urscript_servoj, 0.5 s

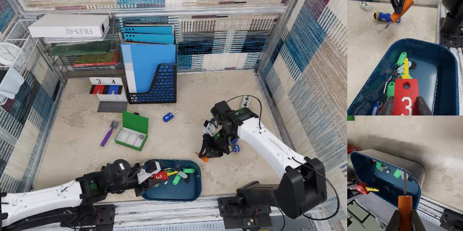R joints 21 73 57 -71 -32 21, 164 -150 141, -14 50 -85, -3 -86 -50, 17. L joints -65 49 15 4 8 6, 101 28 112, 22 -85 -48, -97 -25 0, 29. Camera -148 -19 889, 56 -3 -83, -6 -100 0
servoj([0.3655, 1.2662, 1.0013, -1.2342, -0.5538, 0.3703]) # right
rq_move(210) # right
servoj([-1.1390, 0.8518, 0.2692, 0.0694, 0.1341, 0.1089]) # left
rq_move(175) # left

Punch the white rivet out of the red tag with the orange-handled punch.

servoj([0.4611, 1.0184, 0.4834, -0.4462, -0.1067, 0.0480]) # right
rq_move(255) # right
servoj([-1.1390, 0.8518, 0.2692, 0.0694, 0.1341, 0.1100]) # left
rq_move(255) # left
